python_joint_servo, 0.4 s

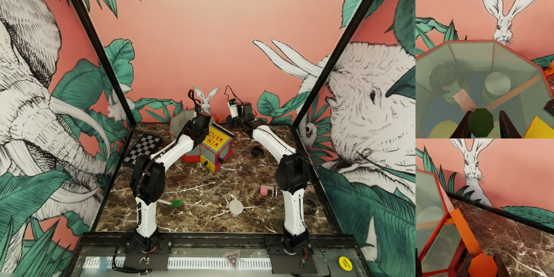R joints 22 124 114 -22 -1 -1, 577 -65 221, 78 33 -53, 39 -92 0, 22. L joints -29 112 96 -18 -29 -18, 525 106 223, 86 7 -50, 7 -100 -1, 28. Camera -122 58 874, 65 0 -76, 1 -100 1
right.servo_j([0.383, 2.167, 1.986, -0.390, -0.018, -0.009])
right.gripper.move(0.022)
left.servo_j([-0.504, 1.962, 1.674, -0.320, -0.508, -0.312])
left.gripper.move(0.028)

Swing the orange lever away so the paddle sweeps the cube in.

right.servo_j([0.345, 2.317, 2.234, -0.482, -0.017, -0.001])
right.gripper.move(0.010)
left.servo_j([-0.505, 1.959, 1.671, -0.317, -0.502, -0.314])
left.gripper.move(0.055)
